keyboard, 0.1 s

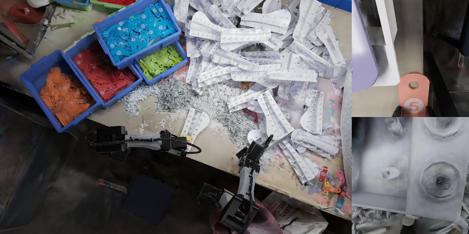R 366 1393 57, 26 94 22, 63 0 -78, 1. L -54 1395 105, -3 100 1, -42 0 -91, 23. Camera 1408, 0 98 18, 100 0 0

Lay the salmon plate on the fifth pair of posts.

R> a8 r10 w1 q3 x1 L> x9
